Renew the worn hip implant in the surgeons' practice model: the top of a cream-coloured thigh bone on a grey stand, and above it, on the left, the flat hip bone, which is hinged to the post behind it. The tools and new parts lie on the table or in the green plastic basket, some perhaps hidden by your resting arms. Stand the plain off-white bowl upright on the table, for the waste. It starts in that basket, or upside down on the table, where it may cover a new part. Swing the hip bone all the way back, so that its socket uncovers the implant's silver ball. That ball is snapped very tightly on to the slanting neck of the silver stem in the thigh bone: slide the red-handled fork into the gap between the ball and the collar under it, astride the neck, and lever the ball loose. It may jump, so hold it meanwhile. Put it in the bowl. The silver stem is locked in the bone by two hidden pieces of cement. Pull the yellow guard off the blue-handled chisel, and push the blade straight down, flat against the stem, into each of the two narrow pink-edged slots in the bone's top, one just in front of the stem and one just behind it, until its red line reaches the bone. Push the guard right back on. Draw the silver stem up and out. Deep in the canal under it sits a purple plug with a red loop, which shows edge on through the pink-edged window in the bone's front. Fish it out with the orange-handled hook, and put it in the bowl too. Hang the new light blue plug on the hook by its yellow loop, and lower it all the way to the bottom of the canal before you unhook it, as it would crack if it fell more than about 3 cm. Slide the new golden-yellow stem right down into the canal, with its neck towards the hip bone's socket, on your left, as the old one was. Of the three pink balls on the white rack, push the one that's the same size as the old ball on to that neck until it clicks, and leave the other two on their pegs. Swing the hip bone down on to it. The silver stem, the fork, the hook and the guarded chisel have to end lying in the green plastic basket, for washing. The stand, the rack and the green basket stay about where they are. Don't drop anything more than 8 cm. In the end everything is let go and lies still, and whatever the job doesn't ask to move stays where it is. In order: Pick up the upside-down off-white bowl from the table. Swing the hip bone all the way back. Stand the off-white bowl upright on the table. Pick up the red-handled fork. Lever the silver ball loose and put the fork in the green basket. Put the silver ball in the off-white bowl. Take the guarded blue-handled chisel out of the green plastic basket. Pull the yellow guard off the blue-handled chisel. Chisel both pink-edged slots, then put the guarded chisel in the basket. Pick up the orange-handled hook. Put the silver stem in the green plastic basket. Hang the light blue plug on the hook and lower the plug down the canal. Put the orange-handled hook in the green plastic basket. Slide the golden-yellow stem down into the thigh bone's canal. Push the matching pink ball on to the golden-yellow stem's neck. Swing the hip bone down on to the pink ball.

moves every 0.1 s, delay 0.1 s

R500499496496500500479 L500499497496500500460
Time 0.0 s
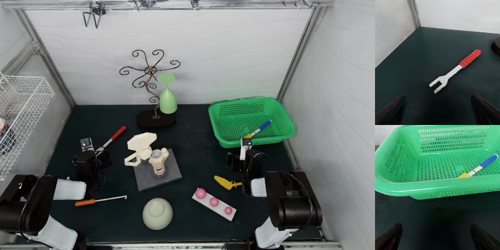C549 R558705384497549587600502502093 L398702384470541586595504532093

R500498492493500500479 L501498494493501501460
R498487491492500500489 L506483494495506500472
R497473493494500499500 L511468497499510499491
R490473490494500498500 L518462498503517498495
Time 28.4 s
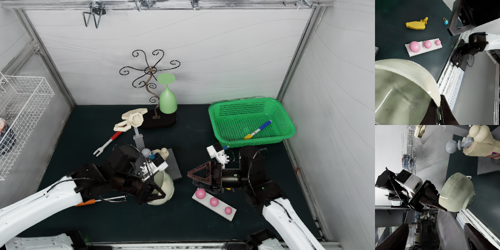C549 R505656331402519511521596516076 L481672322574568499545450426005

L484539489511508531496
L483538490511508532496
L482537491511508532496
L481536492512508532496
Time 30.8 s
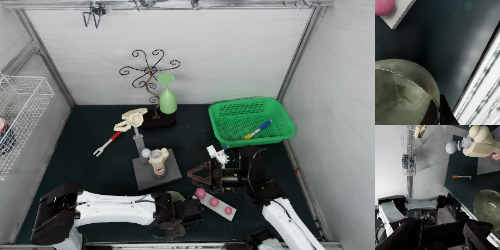C549 R504656331403519511521596516076 L489707312506598520529517406005

L462515500504502518496
L463513500504502518496
L463513500504501518496
L463513500503502518496
L463513500503502518496
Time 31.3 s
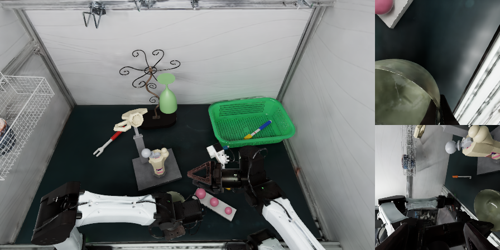C549 R505656331403519511521597516076 L488708312505598521529518406005

L465511499503502516496
L471507499502501514496
L478502499501501510496
L482502499500500508496
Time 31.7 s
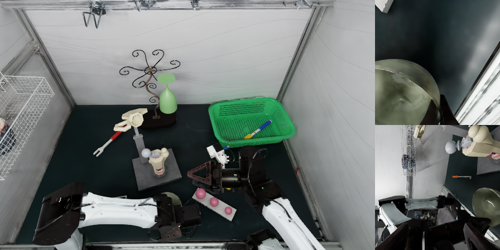C549 R505656331403519511521597516076 L483711312496597523526524406005

L487501499499500506496
L491501499499500504496
L495501499
hold
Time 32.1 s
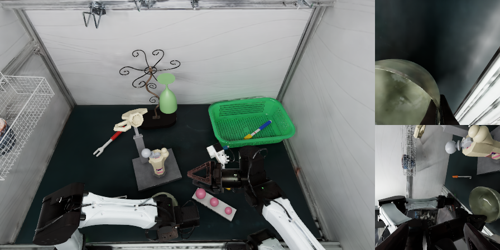C549 R505656331403519511521597516076 L479711312491597524524525406005

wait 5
L501500498
hold
hold
L501500499499499499528
L501500499499499499528
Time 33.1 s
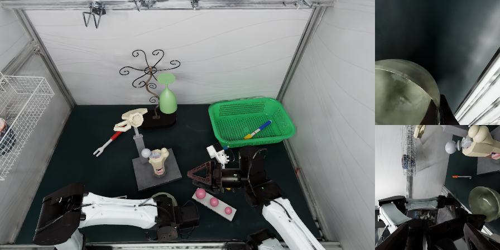C549 R505656331403519511521597516076 L479711312491597524524525406009

L501500499499500499520
L502500499
hold
hold
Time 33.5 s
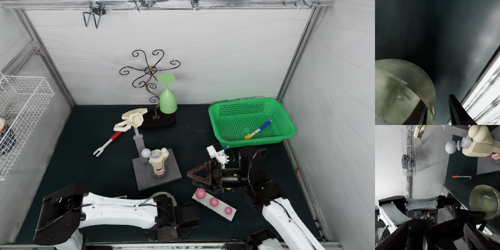C549 R505656331403519511521597516076 L479711311491597523524524406032

L500499499
L499499499500500500500
L496492498500499502500
L493485496500498503500
L490472491498496502500
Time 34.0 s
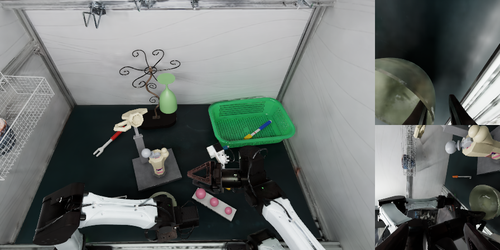C549 R505656331403519511521597516076 L477711311488597522523524406032

L491460485497494499500
L481454484495491493500
L470452485494488489500
L459463495494488489500
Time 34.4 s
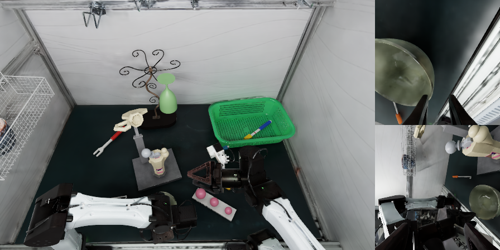C549 R505656331403519511521597516076 L475702307490598519528521406032

L453477503494489492500
L455489510495491495500
L461494517497493495500
L466496522498496493500
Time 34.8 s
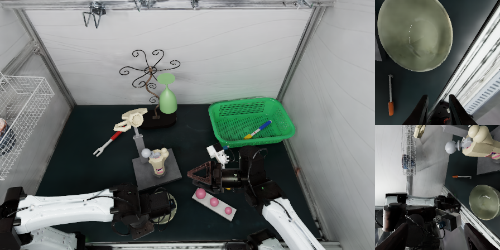C549 R505656331403519511521597516076 L461694308498599513541513410032

L468496528499497492500
L481497520500501494500
L487498522502502493500
L488500527503502493500
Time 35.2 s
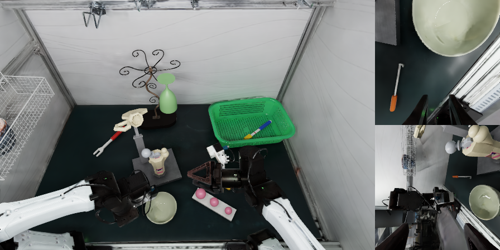C549 R505656331403519511521597516076 L450694316502599511548509413032

L482501535503499492500
L488498529504500492500
L491499529504501492500
L490500532505500492500
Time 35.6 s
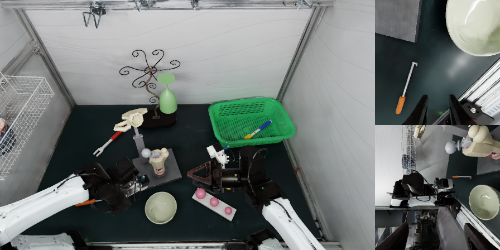C549 R505656331403519511521597516076 L443695325504599512554508416032

L486502539505498492500
L490501532505500493500
L492502532505501494500
L491503535504500494500
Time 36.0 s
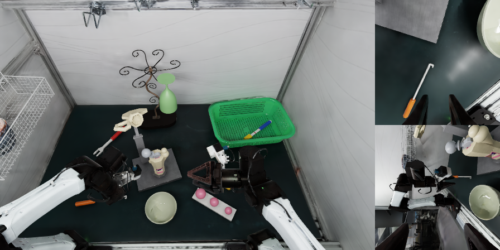C549 R505656331403519511521597516076 L436696335508599514559507420032

L487504541504497494500
L491501535505498494500
L494498537507499494500
L494495543508499493500
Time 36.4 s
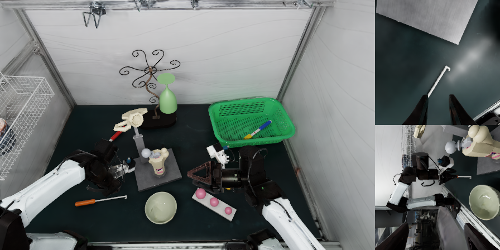C549 R505656331403519511521597516076 L430700343510599514564504424032

L489497550508497493500
L493495543508498494500
L494494543508499494500
L493494545508498494500
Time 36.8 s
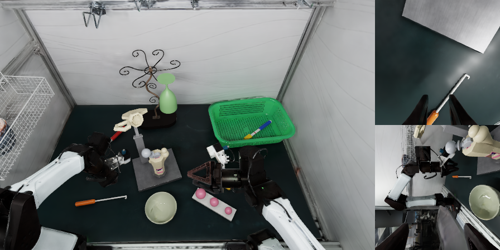C549 R505656331403519511521597516076 L425702352512598515569503427032

L489497551507497494500
L492496543507498495500
L493496543507498495500
L492495545508498495500
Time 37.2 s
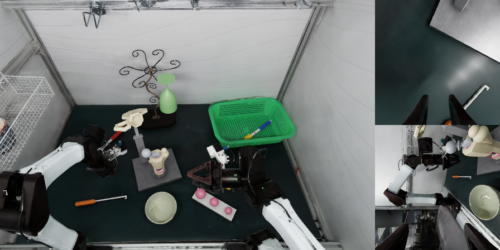C549 R505656331403519511521597516076 L420705364514598517572502431032

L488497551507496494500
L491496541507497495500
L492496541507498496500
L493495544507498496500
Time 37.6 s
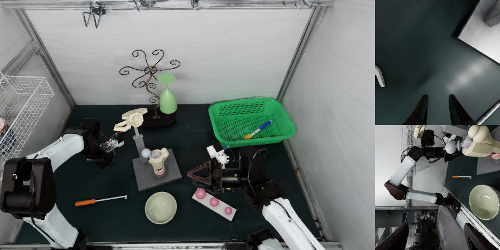C549 R505656331403519511521597516076 L416707373515597519576501435032

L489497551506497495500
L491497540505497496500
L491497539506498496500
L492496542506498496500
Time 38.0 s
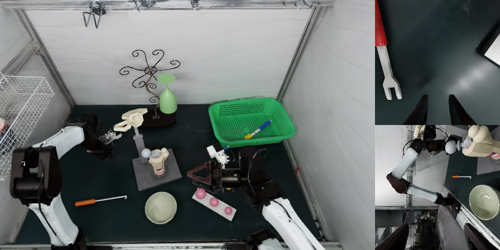C549 R505656331403519511521597516076 L412709385517596521578500438032

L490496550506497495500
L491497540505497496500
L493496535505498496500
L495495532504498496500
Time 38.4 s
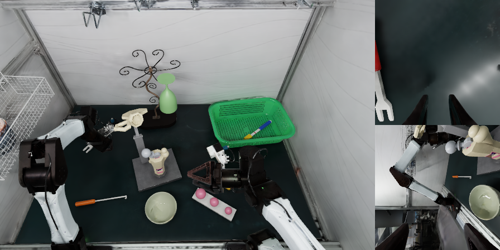C549 R505656331403519511521597516076 L409710396518595525580500441032

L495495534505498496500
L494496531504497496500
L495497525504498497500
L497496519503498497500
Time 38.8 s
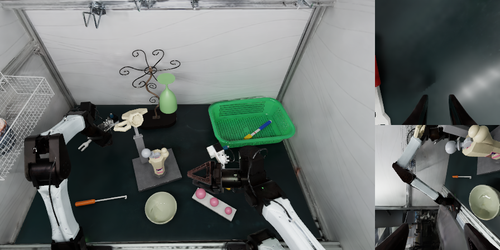C549 R505656331403519511521597516076 L406711405519594527581500442032

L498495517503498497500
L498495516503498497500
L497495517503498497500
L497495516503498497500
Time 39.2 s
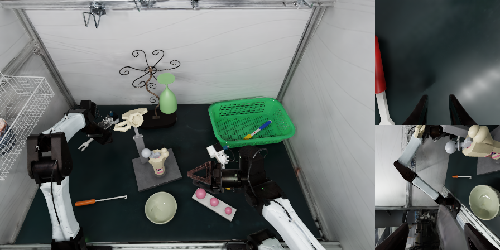C549 R505656331403519511521597516076 L406711407519594527582500442032

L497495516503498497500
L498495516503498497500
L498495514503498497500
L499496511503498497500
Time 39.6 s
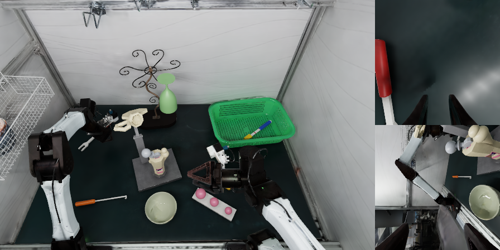C549 R505656331403519511521597516076 L405711411519594528582500443032

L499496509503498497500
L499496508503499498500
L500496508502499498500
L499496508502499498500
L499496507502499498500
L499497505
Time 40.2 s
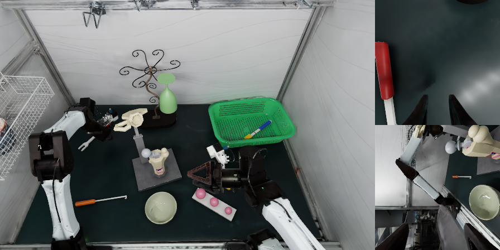C549 R505656331403519511521597516076 L405710412521593529583499444032

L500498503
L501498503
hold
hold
